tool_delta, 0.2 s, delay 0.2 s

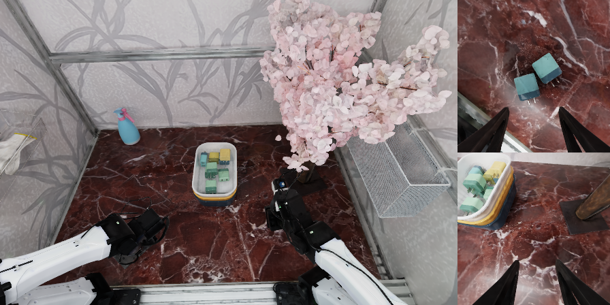R 141 744 365, -14 71 69, 98 -1 21, 57. L -311 807 265, -23 94 27, 70 -3 72, 74. Camera 873, -1 78 63, 100 2 0

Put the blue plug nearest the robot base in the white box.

R500500500500500500499 L503493500503502500499
